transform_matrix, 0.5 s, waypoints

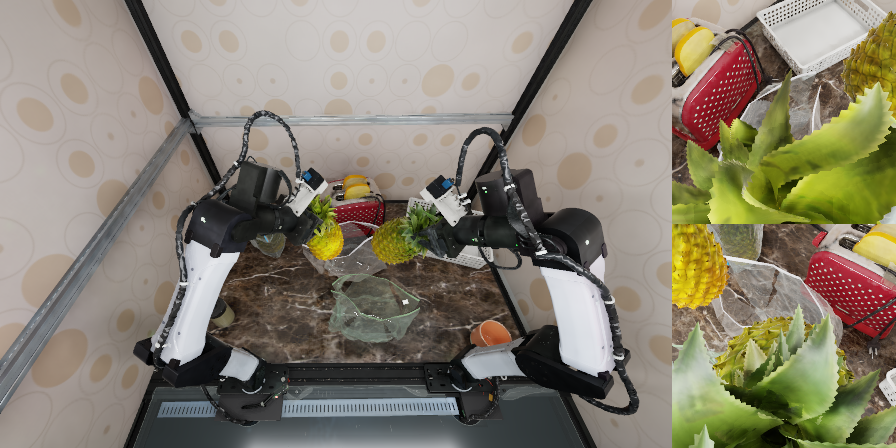R 221 -137 447, 53 53 -67, 70 -71 0, 55. L 260 106 437, 49 -61 -62, -78 -63 0, 47. Camera -126 65 886, 64 -1 -77, -1 -100 0
right matrix: 0.477 0.704 0.527 0.221 0.469 -0.710 0.525 -0.137 0.744 -0.003 -0.668 0.447; gripper: 0.055
left matrix: 0.391 -0.777 0.494 0.260 -0.485 -0.630 -0.606 0.106 0.782 -0.003 -0.623 0.437; gripper: 0.047

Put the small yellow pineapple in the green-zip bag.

right matrix: 0.480 0.698 0.531 0.221 0.468 -0.716 0.518 -0.136 0.742 0.000 -0.670 0.447; gripper: 0.015
left matrix: 0.393 -0.770 0.503 0.246 -0.476 -0.638 -0.605 0.114 0.787 -0.001 -0.617 0.439; gripper: 0.001
